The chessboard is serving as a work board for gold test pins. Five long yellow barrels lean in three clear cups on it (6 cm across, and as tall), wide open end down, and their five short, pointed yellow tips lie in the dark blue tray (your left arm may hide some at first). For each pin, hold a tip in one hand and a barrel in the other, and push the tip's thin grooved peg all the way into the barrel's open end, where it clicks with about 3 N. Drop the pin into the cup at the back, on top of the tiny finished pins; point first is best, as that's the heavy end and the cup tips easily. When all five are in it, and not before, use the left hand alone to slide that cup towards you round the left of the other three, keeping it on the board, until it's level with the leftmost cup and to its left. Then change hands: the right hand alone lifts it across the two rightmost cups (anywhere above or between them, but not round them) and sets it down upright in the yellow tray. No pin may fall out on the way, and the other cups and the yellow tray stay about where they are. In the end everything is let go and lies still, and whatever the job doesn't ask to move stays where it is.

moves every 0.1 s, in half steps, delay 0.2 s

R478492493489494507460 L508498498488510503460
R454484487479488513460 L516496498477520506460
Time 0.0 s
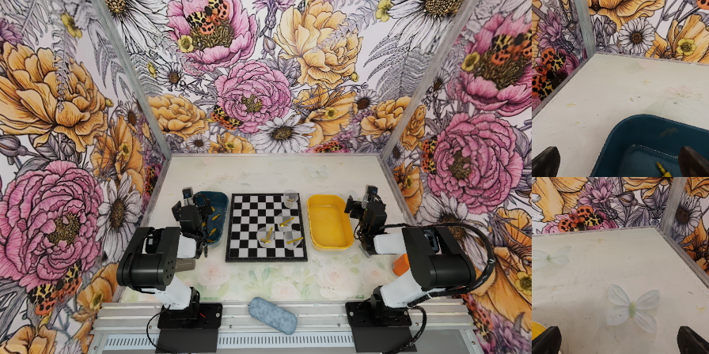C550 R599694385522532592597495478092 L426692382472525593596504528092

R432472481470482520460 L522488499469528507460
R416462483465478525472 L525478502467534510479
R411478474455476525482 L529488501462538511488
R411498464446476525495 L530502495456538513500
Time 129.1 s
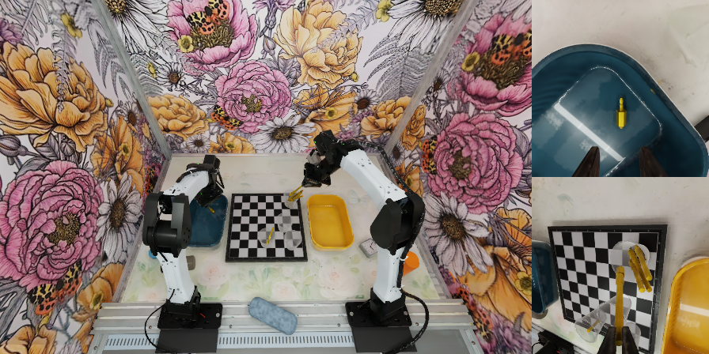C550 R535676387458589515591542501006 L440703385483597518571500570032

R496542499
R496522501
R500510502502502501519
R502510500500502502519
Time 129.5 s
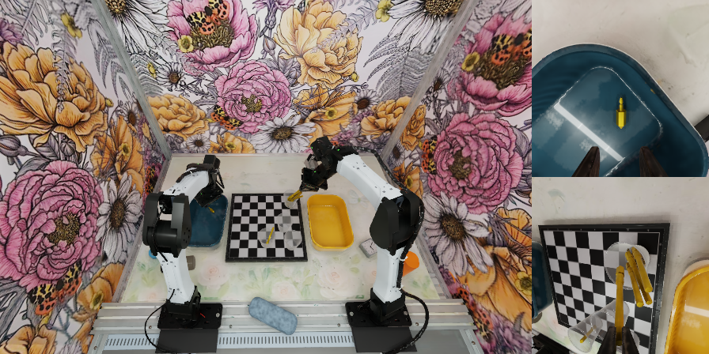C550 R533682387458590514591542501006 L440703385483597518571500570032

R503510495498502500515
R504508493
R504504493
R504502493
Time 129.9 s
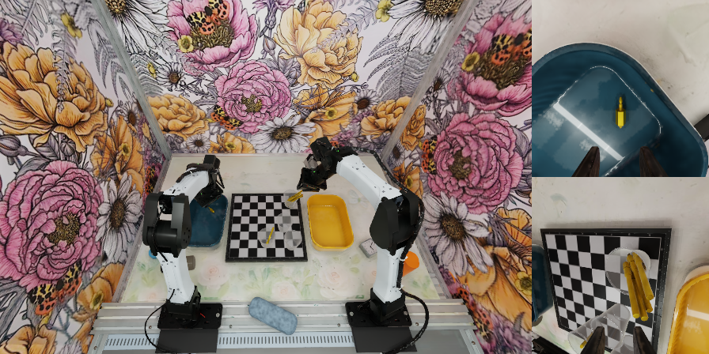C550 R533683387458589515590543501024 L440703385483597518571499570032

R508476490
R511450487
R492458465492492500500
R468472446485484497500
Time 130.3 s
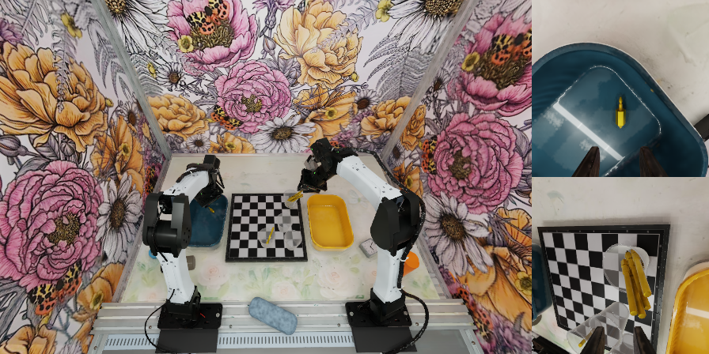C550 R534682386458590514591542501024 L440703385483597518571499570032

R456490437479478499500
R442506423473474498500
R440518422470472497500
R443530425468472495500
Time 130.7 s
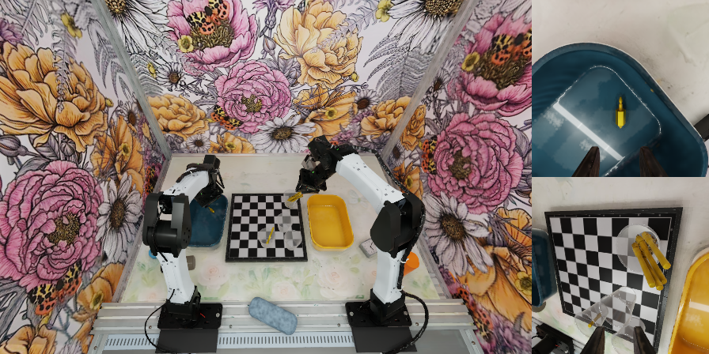C550 R529677378458590507591542505024 L440703385483597518571499570032

R442548423464472494500
R445554425462472495500
R448552430464474496500
R463540447472480496500
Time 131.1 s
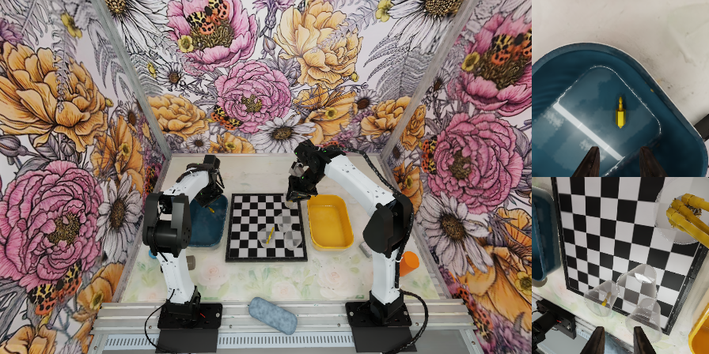C550 R519680368459591492590542512024 L440703385483597518571499570032

R471540456475482498500
R477538462477484497500
R476542467477484497500
R477542466479486497500
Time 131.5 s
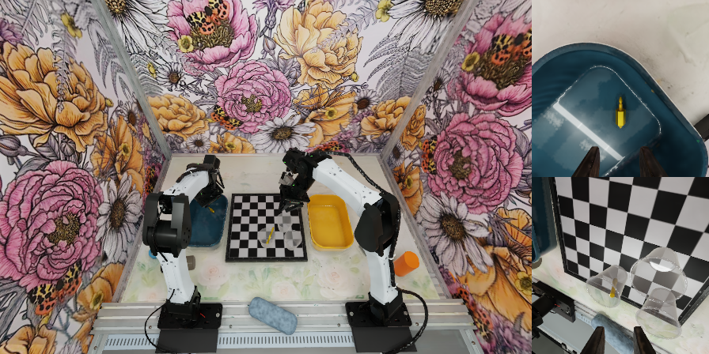C550 R514683361461590481589542516024 L440703385483597518571499570032

R480538470481486496500
R485534473481488496500
R488534474481490496500
R488534474481490496500
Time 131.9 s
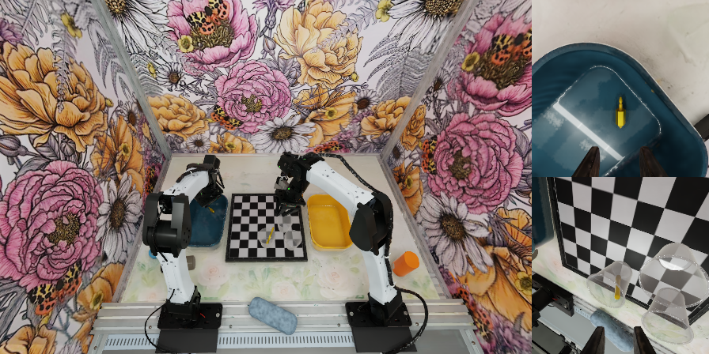C550 R511686358462589475588543519024 L440703385483597518571499570032

R488532474481490496500
R488532474483490496500
R491530480483492498500
R496526483485494497500
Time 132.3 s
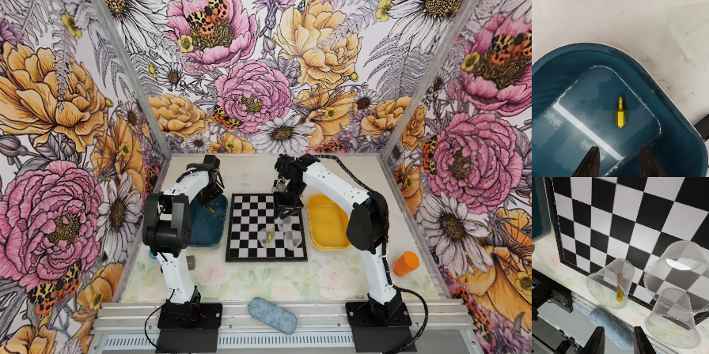C550 R509688357463589472588543521024 L440703385483597518571499570032

R498524484485496497500
R499524486487496497500
R499524486486496495500
R499524486486496495500
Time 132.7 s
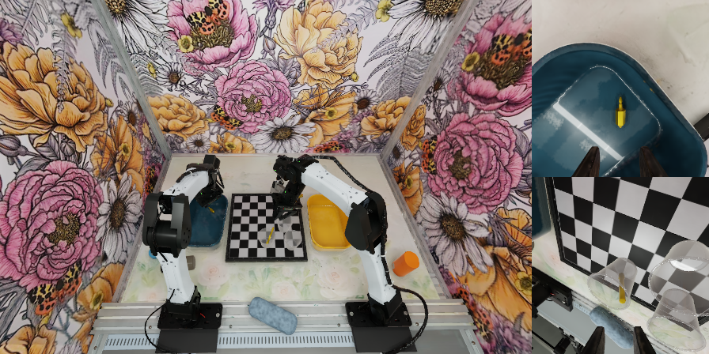C550 R509688356463588471588543521024 L440703385483597518571499570032

R499520486487496497500
R500510490491496498500
R499500494
R500496498
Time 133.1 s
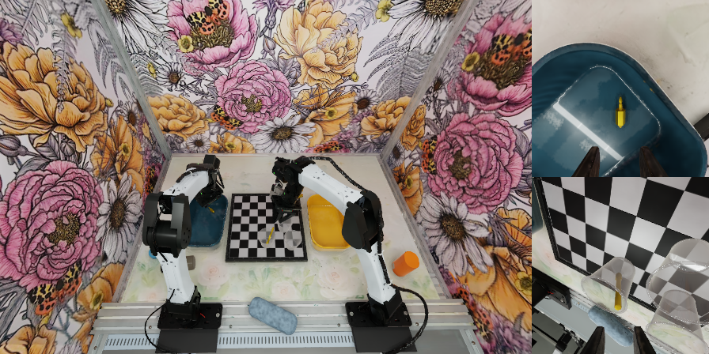C550 R509692355465587466588543520024 L440703385483597518571499570032

hold
hold
hold
hold
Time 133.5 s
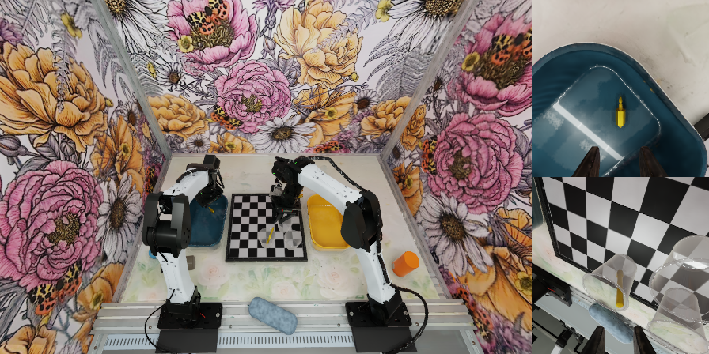C550 R509691354465587465588543520024 L440703385483597518571499570032

R495514495 L500522502
R491526490498500500500 L502542501
R488534486 L503556503
R489534488 L502556510
R488524495 L501550514
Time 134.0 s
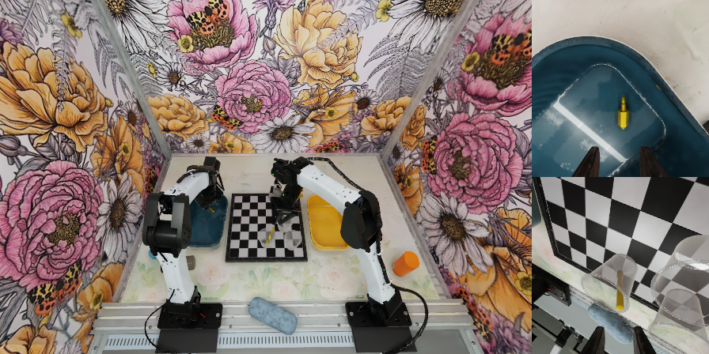C550 R508694353466587463588543521024 L440706383483597517571500570032

R487522499 L501550514
R487520499 L500552510
R489520497 L502552508
R491514498 L501544506
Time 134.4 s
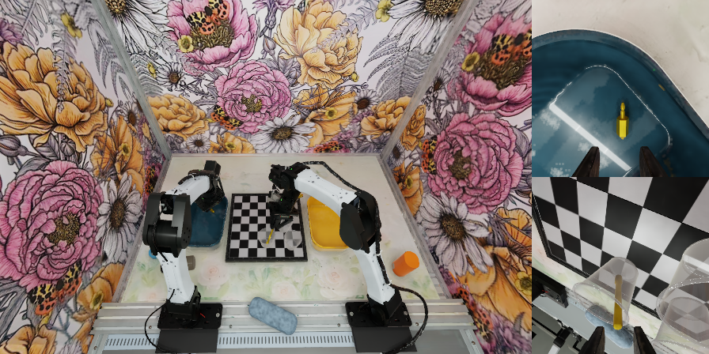C550 R506698351466586463588543521024 L440710384484597519571498570032

R494508499 L501540506
R497502503 L499542504
L500546502
L500548500494500501500
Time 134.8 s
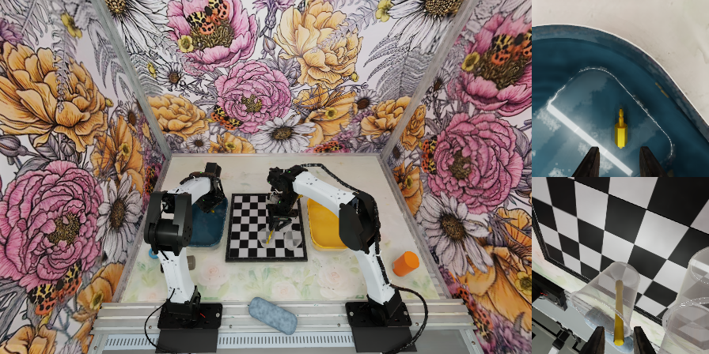C550 R505699351466587463587544521024 L440712385484597520571497570032

L500540502
L500534502
R499494502 L499530502
R499490502 L500530502
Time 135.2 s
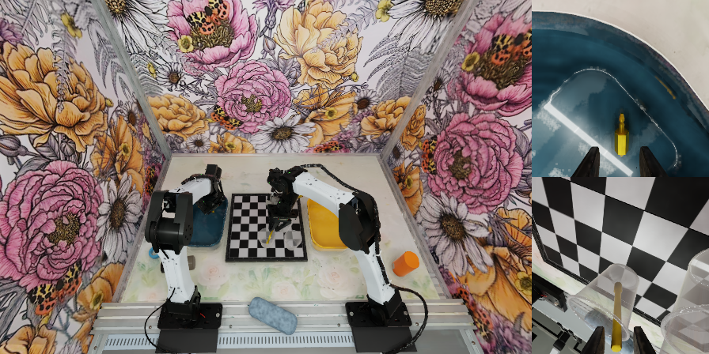C550 R506700351466586463588543520024 L440714385484597520571498570032

R500490502 L500530500
R500490500 L500530500
R500490500 L500524500
R500490500 L500512500
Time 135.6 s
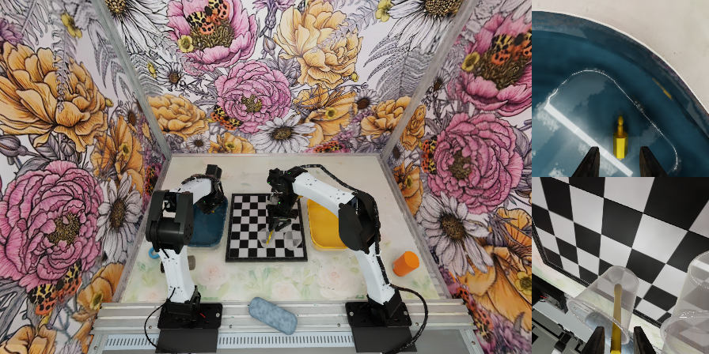C550 R505701351466586463588543520024 L440717385484597518571499570032

R500492500
R500496500
hold
hold
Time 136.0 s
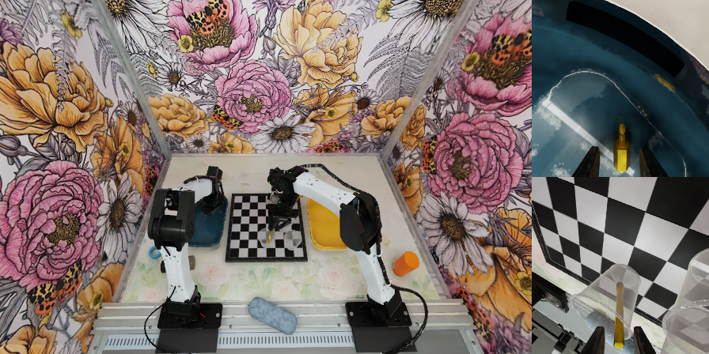C550 R505699351465587464588544520024 L440718385483597518571500570032

hold
R502502500498500500475 L498500500500500500468
R502502500498500500475 L500498500500500500468
R502502500500500500492 L500500500500500500487
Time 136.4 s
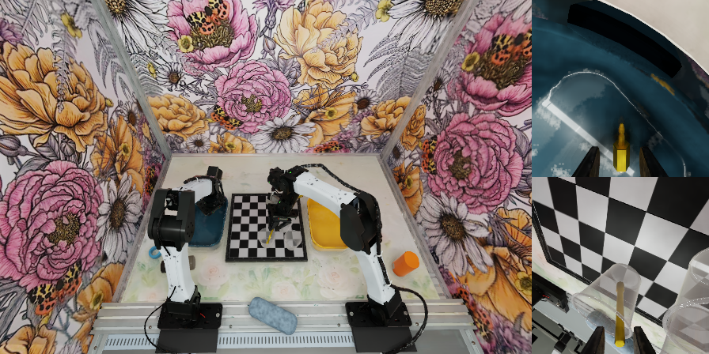C550 R505699351465587464588544520008 L440718385483597518571500570014

R502502501500500500494 L498500500500500500490
R500500502500500500494 L500500500500500500490
R500500502500500500494 L500500500500500500490
R501496504 L500482500
